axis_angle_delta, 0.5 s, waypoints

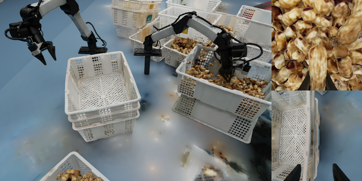R 419 -317 377, 41 43 -81, 30 -90 -32, 55. L 352 688 240, 25 35 -90, 81 -59 0, 23. Camera 1200 188 911, -73 -4 -68, -6 100 0

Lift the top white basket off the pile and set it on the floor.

right position: 0.0 0.0 0.0; rotation: 0.74 0.67 0.04 0.6; gripper: 5.5
left position: -0.4 -0.4 1.0; rotation: 0.89 -0.43 0.17 0.6; gripper: 4.8
